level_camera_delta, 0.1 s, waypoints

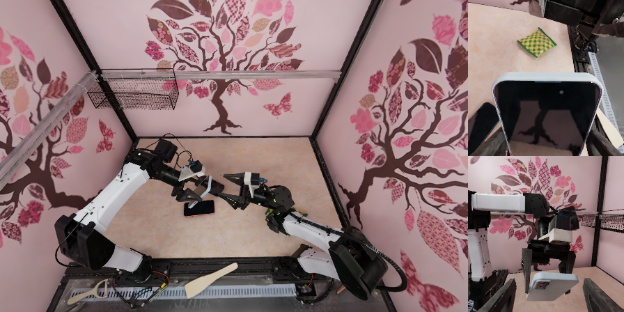R -30 562 334, -94 -28 17, 19 -2 98, 67. L -127 628 356, 78 62 -10, -1 -15 -99, 74. Camera 877, 0 77 64, 100 0 0

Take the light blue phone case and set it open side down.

R501508498498501499499 L520456477512518479460
